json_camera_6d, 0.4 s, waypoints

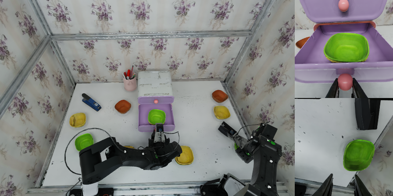R 471 264 792, 20 37 91, 80 -60 7, 38. L 50 179 854, -7 -53 84, 100 -3 6, 23. Camera 877, 0 -64 -77
{"right": {"position": [0.471, 0.264, 0.792], "rotation": [-0.571, -0.708, 0.415, 0.797, -0.600, 0.073], "gripper": 0.038}, "left": {"position": [0.050, 0.179, 0.854], "rotation": [0.008, -0.845, -0.534, 0.998, -0.029, 0.060], "gripper": 0.023}}

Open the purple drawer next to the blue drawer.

{"right": {"position": [0.471, 0.264, 0.792], "rotation": [-0.571, -0.708, 0.415, 0.796, -0.600, 0.072], "gripper": 0.039}, "left": {"position": [0.051, 0.196, 0.838], "rotation": [0.008, -0.849, -0.529, 0.999, -0.014, 0.037], "gripper": 0.000}}
